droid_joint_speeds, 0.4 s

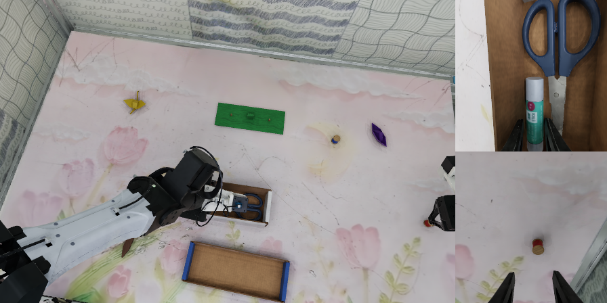R joints -24 109 82 -63 -1 -34, 327 -442 74, 0 1 -100, 18 -98 -1, 41. L joints -34 102 55 -16 2 59, 318 71 29, 32 -32 -89, -94 1 -34, 24. Camera 150 12 767, 35 4 -94, 15 -99 1

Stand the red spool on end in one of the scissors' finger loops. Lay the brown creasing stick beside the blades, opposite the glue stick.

[0.00, 0.00, 0.00, 0.00, 0.00, 0.00, 0.53, 0.00, -0.27, 0.10, -0.38, 0.00, 0.00, 0.73]
